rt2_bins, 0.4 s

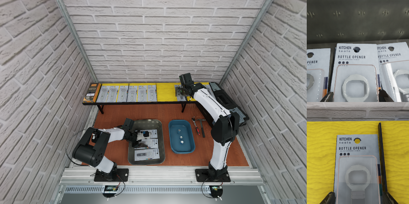R 503 -146 226, 65 2 -76, 3 -100 1, 60. L 200 105 35, -4 -76 -65, -100 3 2, 50. Camera -124 61 886, 63 -1 -78, 0 -100 1

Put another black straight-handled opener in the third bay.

0 95 122 152 127 128 128 82 131 127 160 128 128 128 116
